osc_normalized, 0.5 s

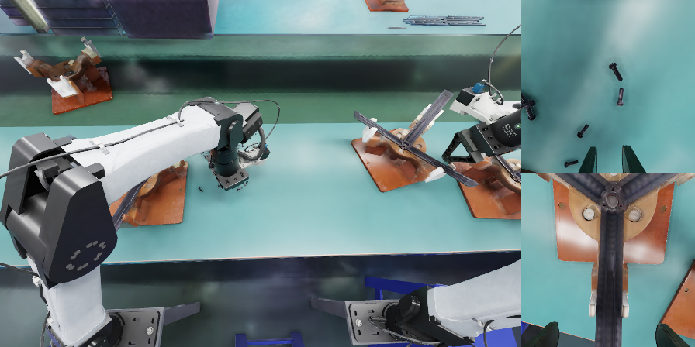R 330 -472 182, 16 6 -98, 28 -96 -1, 73. L 329 64 53, 0 3 -100, -86 -51 -1, 20. Camera 69 -1 586, 47 -3 -88, -3 -100 2

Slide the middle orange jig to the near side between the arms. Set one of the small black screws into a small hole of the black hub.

[0.002, 0.003, 0.001, 0.004, -0.003, 0.001, -0.59, 0.011, -0.044, -0.084, 0.007, 0.028, -0.053, 0.59]
